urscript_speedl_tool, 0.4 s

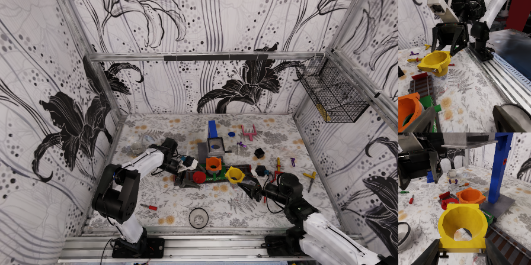R 179 734 351, -80 26 54, 58 9 81, 53. L -2 718 351, 91 28 -30, -32 3 -95, 70. Camera 897, -1 77 64, 100 1 0

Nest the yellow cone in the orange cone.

speedl(in_tool([0.021, -0.075, 0.027, 0.26, -0.03, -0.15]), a=5) # right
rq_move(218) # right
speedl(in_tool([0.001, -0.001, -0.001, -0.01, 0.00, 0.01]), a=5) # left
rq_move(56) # left
